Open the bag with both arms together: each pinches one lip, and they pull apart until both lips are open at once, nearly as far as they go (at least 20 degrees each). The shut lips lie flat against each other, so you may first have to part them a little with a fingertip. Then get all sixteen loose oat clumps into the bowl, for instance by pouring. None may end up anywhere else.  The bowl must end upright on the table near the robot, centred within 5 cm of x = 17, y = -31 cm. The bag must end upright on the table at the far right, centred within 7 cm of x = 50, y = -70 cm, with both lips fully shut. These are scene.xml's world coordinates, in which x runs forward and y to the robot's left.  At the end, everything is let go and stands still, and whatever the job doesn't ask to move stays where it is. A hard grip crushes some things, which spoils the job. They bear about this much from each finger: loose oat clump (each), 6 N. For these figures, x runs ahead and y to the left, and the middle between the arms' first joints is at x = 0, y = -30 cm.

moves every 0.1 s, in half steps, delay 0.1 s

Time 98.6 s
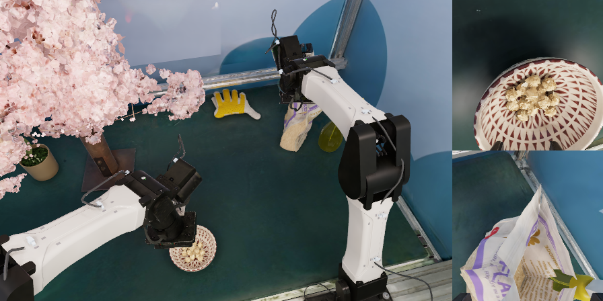C553 R563657413545571555589469467085 L478683316518598503598482496033

R486508471484500537500 L462454466538540490500
R482508470484500540500 L465464473537542492500
R480502469486500541500 L464472478536544494500
R478506468486500541500 L466480486537540489500
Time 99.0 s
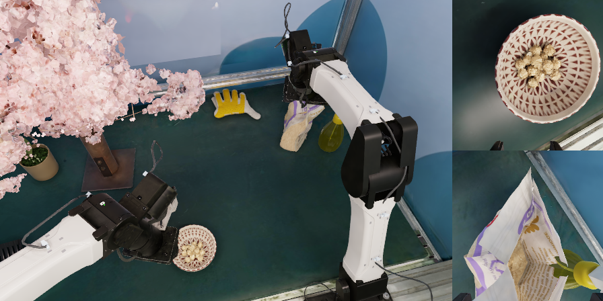C553 R563657411535580549592480466085 L472676309525596515595479476033

R478506468486498541500 L467484492537536482500
R477502467487498542500 L471488497537532475500
R477496467489500544500 L478488500539532469500
R477490467491500545500 L483488503540532464500
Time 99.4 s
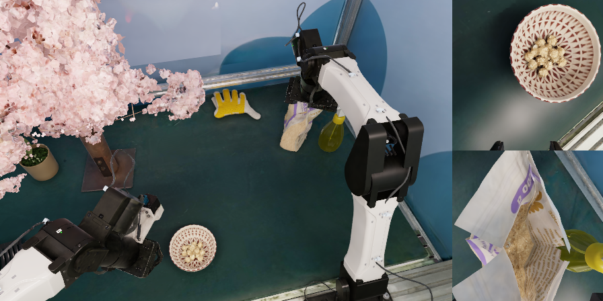C553 R563661407523588542593493464085 L464674307535590525589476461033

R474486467492500543500 L486486502541534463500
R475480473496498534500 L488484504542536464500
R475478480500496524500 L491482503542538464500
R479476485501494516500 L493480503542538464500
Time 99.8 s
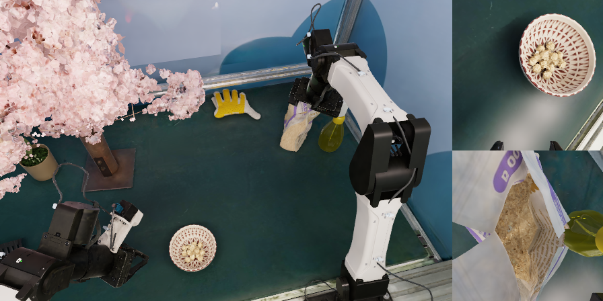C553 R562662404511593536592505461085 L457674307551579535581469451033

R482478487504494512500 L497480500540536467500
R485478490503496509500 L502480497538534470500
R487476491503496509500 L512480496532530478500
R488478489504496508500 L512482496530528482500
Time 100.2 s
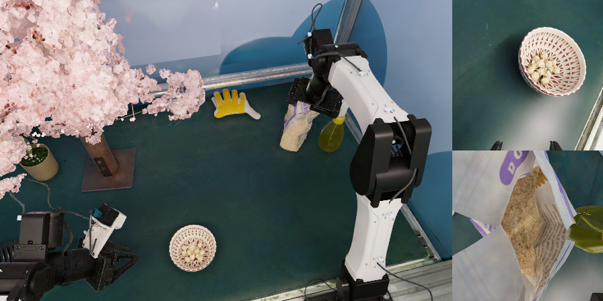C553 R561662404508593535592507462085 L453673307564566539572465440033

R487476491504496508500 L508486496529524483500
R487478491504496508500 L498490496525520481500
R487478491504496508500 L496492495525520481500
R487476491504496508500 L502492494521520483500
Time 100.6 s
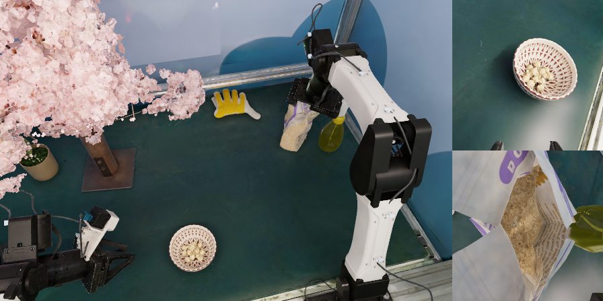C553 R561662404508593535592507462085 L452671308571557541566467432033

R487478491504496508500 L510496490516518487500
R487476491504496508500 L514496488512516489500
R487478491504496508500 L512496486510512492500
R487478491504496508500 L510496490507508493500
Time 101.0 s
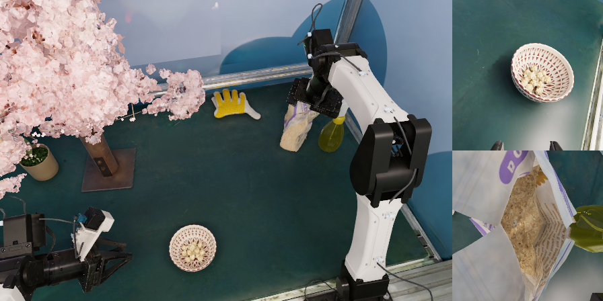C553 R561662404508593535592507461085 L451671308576552540560468427033

R487478491504496508500 L510498490505506493500
R487478491504496508500 L509500491505506493500
R489478492504496508500 L509500491505506493500
R489480492503496507500 L509500491505504493500
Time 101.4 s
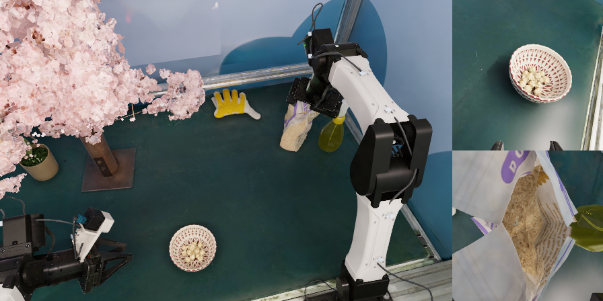C553 R561661404507593536592508462085 L451671308576552539560469426033

R493488493 L509500491503504495500
R493498495 L509500491503504495500
R495498497 L507500493503504495500
R497498498 L507500493503504495500
